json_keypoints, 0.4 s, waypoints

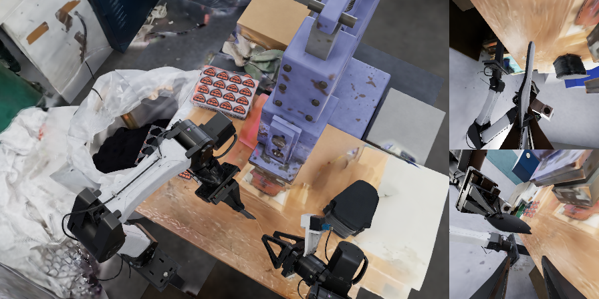R 220 -25 166, 9 95 -31, 60 -30 -74, 49. L 220 83 210, -7 -74 -67, 100 -9 -1, 8. Camera 11 -44 1176, 29 23 -93, 62 -79 0
{"right": {"points": [209.5, -138.3, 202.7, 198.9, -14.4, 191.2, 240.8, -35.0, 139.9]}, "left": {"points": [228.3, 171.9, 290.1, 234.1, 81.6, 210.0, 205.8, 84.0, 210.2]}}

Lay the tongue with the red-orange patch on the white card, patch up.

{"right": {"points": [214.8, -121.5, 196.9, 198.1, -1.0, 174.3, 256.5, -10.1, 162.9]}, "left": {"points": [228.3, 171.9, 290.1, 229.9, 81.9, 210.0, 210.0, 83.7, 210.2]}}
